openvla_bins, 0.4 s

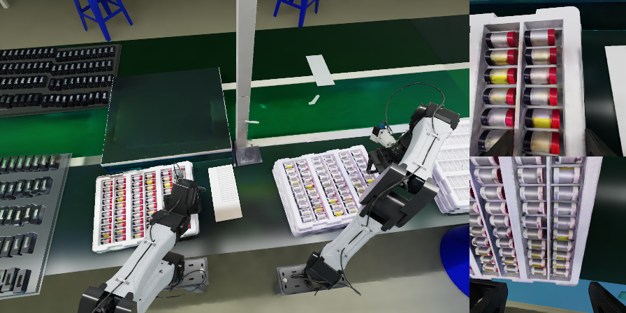R 467 41 819, -9 54 84, 98 -12 18, 80. L -175 141 882, -14 -14 98, 98 -13 12, 66. Camera 897, 0 -51 -86

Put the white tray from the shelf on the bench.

128 128 128 128 128 128 224 127 136 133 120 127 129 70
